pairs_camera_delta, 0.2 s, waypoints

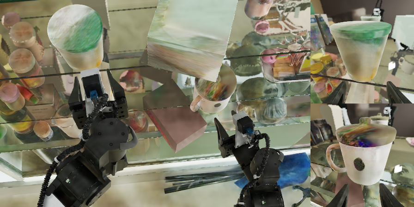R 186 40 1022, -39 -79 47, 92 -36 15, 47. L -125 -50 781, -26 -86 44, 97 -24 10, 61. Camera 1278, 0 -37 -93

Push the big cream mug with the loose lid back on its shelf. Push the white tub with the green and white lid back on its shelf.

R: position x=-3 y=-37 z=-13 rotation rx=+5.2 ry=+0.6 rz=+3.1 grip=-1 | L: position x=+0 y=-24 z=+5 rotation rx=+0.6 ry=+1.7 rz=+3.7 grip=-1
